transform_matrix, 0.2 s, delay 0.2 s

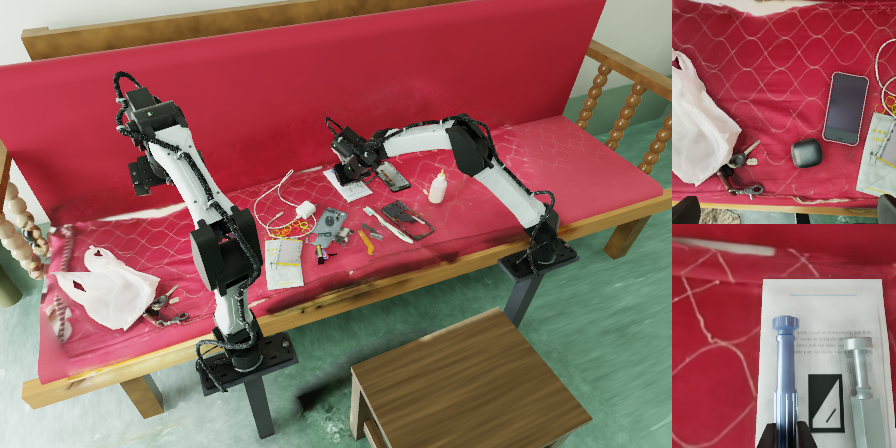R 482 -32 40, 60 10 -80, 13 -99 -2, 11. L 276 449 320, 49 2 -87, 2 -100 -2, 94. Camera -549 413 925, 67 -27 -69, -38 -93 0
right matrix: 0.793 0.130 0.596 0.482 0.091 -0.991 0.096 -0.032 0.603 -0.022 -0.797 0.040; gripper: 0.011
left matrix: 0.869 0.019 0.494 0.276 0.008 -1.000 0.024 0.449 0.494 -0.017 -0.869 0.320; gripper: 0.094

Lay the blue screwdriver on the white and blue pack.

right matrix: 0.791 0.104 0.603 0.485 0.089 -0.995 0.055 -0.039 0.605 0.010 -0.796 0.027; gripper: 0.005
left matrix: 0.869 0.018 0.494 0.276 0.008 -1.000 0.023 0.449 0.494 -0.017 -0.869 0.320
